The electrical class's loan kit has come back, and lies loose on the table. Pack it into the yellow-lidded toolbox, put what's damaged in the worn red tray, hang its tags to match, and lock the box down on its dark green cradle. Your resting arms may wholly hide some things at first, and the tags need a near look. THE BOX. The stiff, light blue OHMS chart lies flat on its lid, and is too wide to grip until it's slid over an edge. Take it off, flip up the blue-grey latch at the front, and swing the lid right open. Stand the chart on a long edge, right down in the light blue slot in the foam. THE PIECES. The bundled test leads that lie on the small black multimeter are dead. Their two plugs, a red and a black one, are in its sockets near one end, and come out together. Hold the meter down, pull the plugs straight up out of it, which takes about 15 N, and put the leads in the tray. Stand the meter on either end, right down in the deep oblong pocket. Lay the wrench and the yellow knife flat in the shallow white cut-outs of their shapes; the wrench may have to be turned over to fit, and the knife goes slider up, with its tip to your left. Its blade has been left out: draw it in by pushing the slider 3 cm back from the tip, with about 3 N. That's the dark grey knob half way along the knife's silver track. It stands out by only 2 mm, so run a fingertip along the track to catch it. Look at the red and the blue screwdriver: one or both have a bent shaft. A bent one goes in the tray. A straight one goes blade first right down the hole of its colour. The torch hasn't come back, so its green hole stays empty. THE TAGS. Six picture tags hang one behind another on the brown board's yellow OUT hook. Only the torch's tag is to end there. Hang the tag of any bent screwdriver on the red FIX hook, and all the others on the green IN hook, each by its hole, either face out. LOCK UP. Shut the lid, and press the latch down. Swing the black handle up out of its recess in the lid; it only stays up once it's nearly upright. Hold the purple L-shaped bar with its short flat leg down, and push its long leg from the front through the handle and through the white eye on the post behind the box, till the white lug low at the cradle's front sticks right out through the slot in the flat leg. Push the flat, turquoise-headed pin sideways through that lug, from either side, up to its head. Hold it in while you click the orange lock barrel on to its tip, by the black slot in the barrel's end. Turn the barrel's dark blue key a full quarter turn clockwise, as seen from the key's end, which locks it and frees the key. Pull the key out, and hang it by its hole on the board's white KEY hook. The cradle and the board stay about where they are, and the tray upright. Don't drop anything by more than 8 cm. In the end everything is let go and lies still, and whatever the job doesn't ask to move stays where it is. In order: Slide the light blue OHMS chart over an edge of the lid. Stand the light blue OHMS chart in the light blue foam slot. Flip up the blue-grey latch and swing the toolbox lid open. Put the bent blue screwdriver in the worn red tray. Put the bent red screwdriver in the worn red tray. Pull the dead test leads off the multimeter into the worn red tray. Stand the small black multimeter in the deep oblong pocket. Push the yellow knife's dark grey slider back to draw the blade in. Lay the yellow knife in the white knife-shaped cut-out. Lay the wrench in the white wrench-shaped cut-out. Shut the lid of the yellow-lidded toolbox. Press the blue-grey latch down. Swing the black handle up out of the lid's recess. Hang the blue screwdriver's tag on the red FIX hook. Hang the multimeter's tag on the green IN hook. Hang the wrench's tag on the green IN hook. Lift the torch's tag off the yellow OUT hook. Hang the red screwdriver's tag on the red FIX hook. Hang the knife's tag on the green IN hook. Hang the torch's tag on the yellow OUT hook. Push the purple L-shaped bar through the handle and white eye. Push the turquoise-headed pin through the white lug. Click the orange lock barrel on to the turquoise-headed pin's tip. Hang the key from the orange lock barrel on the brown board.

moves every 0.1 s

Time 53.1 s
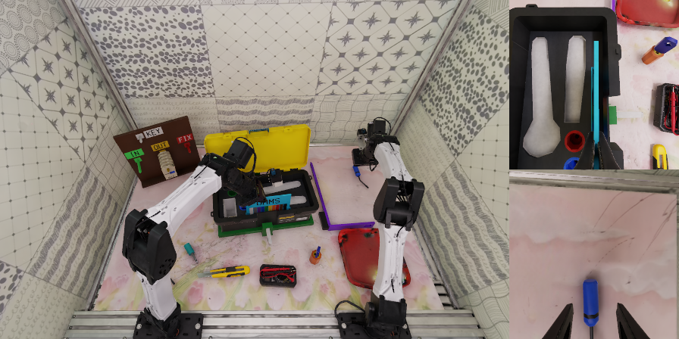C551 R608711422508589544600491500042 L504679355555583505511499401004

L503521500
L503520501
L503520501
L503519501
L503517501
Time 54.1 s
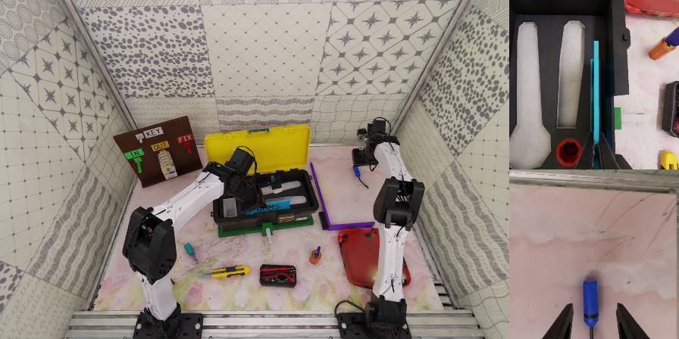C551 R608711422508589544600491500042 L504688355555583505511499401004

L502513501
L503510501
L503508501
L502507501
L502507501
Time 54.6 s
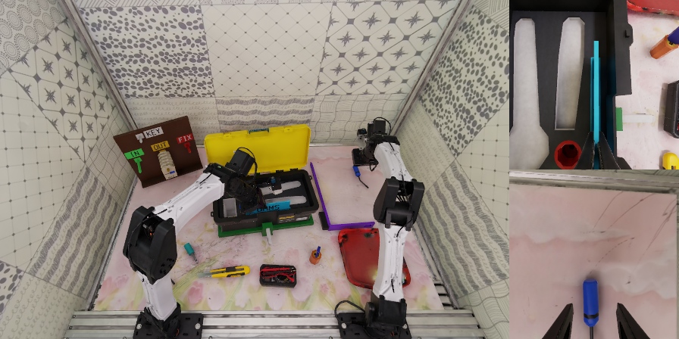C551 R608711422508589544600491500042 L504689355555583505511498401004

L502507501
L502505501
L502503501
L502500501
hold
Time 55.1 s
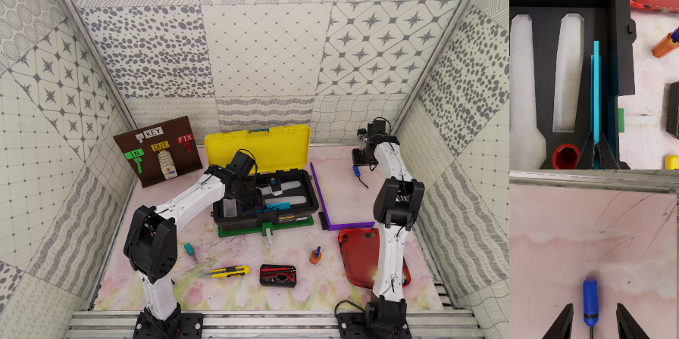C551 R608711422508589544600491500042 L504691356555583505511498401004

hold
R500510497498500501500 L501499500500501499514
R499520495495500501500 L501499500500501499513
R499520495495500501500 L501499500500501499510
R499526495494499501500 L501491499
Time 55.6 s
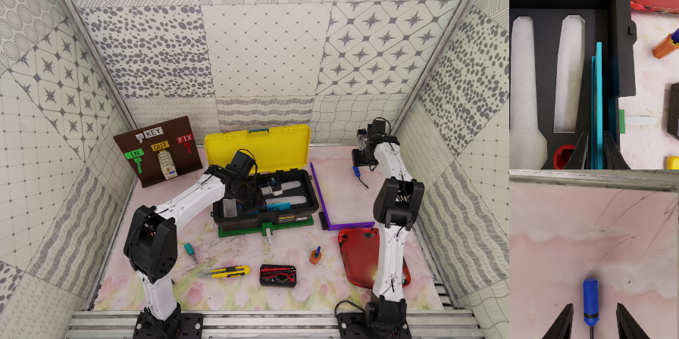C551 R608712421508590543600491500042 L505691356555583505511499401015

R500530495494499501500 L501485499
R499532495494499501500 L500481499
R499527496495500501500 L500482499
R499525496496500501500 L500484498
R500524497496500500500 L499485497
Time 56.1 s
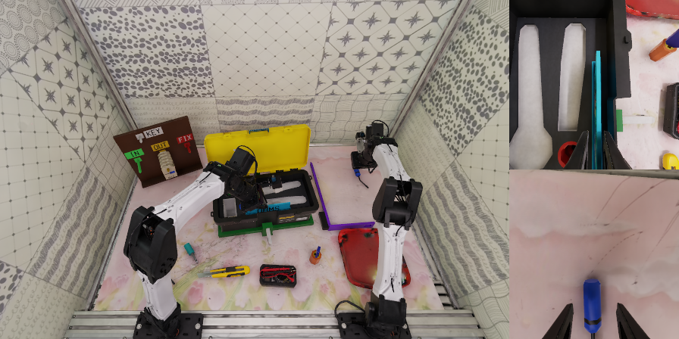C551 R608716421508591541600492500042 L505687356556583505511499401015

R500525497497499500500 L499483498
R499526497497499500500 L499484499
R499527497497499501500 L499485498
R499524498 L499485498
R500521499 L499486498
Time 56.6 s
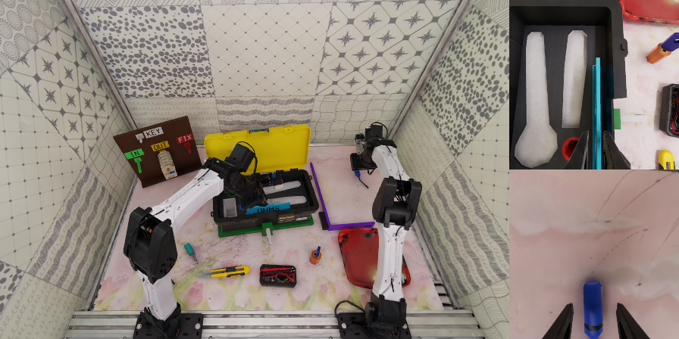C551 R608718421507591540600492500042 L505683356556583505511499401015

R499521498 L499490498
R499521497497500500500 L499493498
R499521497497500500500 L499494498
R499521496497500500500 L499494498
R500518496497500500500 L500493499
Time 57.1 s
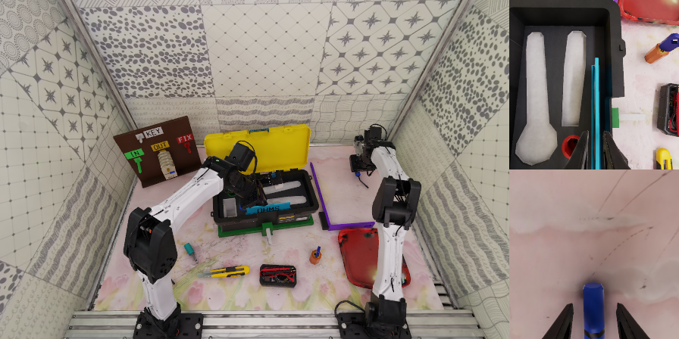C551 R608721420507592539600492500042 L504682356555583505511498401015

R500512498 L500494499
R500504500 L500495500
L500498499
hold
hold
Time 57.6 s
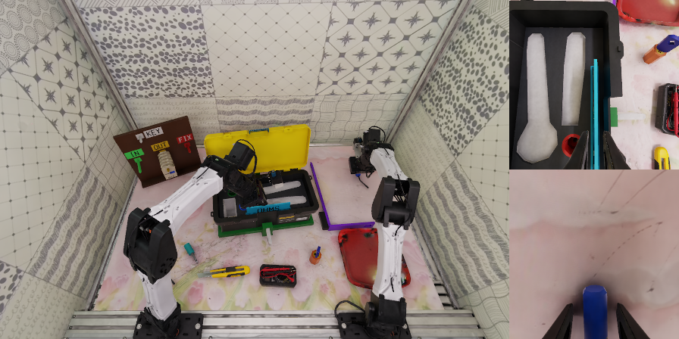C551 R608723420507592539600492500042 L504681356556583504511498401015

hold
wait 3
R500499500500500501460
R500499500500500501460
R500499500500500500479
R500499500499499500482
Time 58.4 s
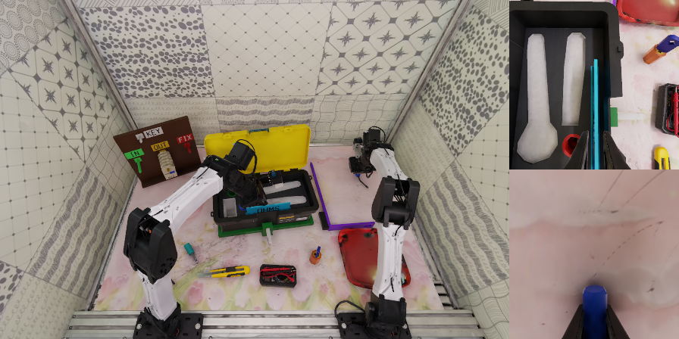C551 R608724420507592538600492500020 L504681356556583504511498401015

R500499500499500500482
R500499500500500500482
hold
hold
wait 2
R500486500502500500490 L493499498499495500526
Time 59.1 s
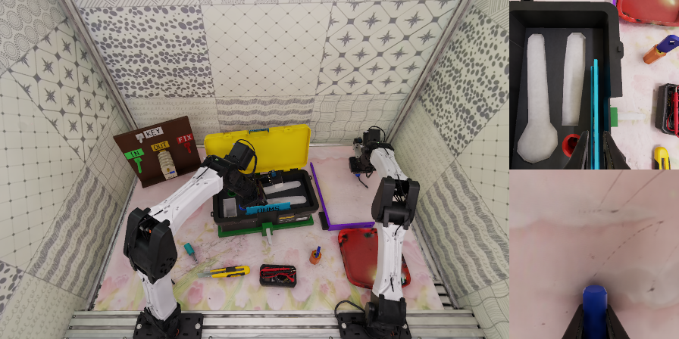C551 R608724420507592538600492501020 L504681356556583504511498401021

R500473500504500499490 L486499495497489500526
R499463489505500499490 L477499491495483500515
R498453479507501499490 L472499488493478501500
R498451481508501499490 L475500494494480501500
R498455483510502498490 L476502498494480502500
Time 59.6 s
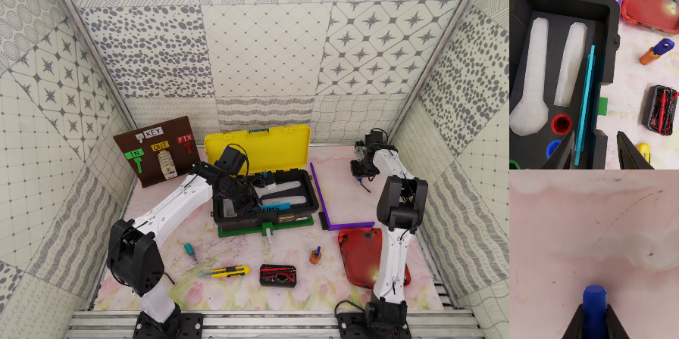C551 R606718411507593536600492501020 L499679351556582509525493403042

R498465481510502498490 L477506498494480502500
R496478468507503499490 L474508496493479503500
R498480478507503499490 L478506497495483503500
R498477480508504499490 L478503498495483502500
R499476480509504499490 L477505497495482503500
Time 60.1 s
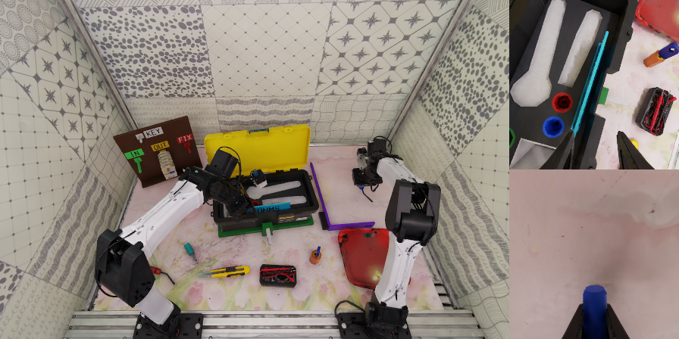C551 R604717397507593536600493499020 L493678349554583513542487410042

R497478469508504499490 L474507494494480503500
R499477479508504499490 L478507496495483503500
R499477480508504499490 L478506497495483503500
R499480478508504499490 L476507497494482503500
R497484466506505499490 L473508494493480503500
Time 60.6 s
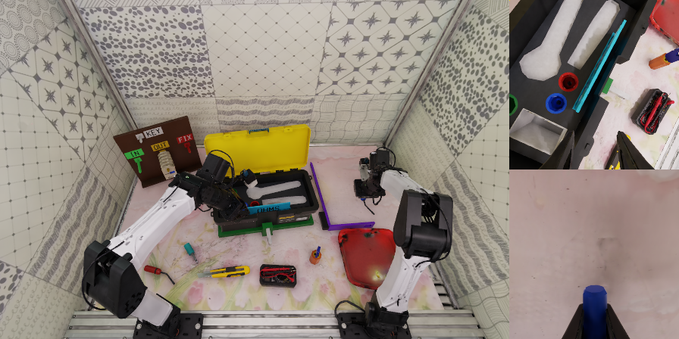C551 R602716383508593536600493497020 L487678346551584518557483419042

R498483475506504499490 L476508494494483503500
R499482477507504499490 L476507493494483503500
R499484476507504499490 L475509493493482503500
R497487465505505499490 L472510491492480504500
R499486475505504499490 L476509493493483504500
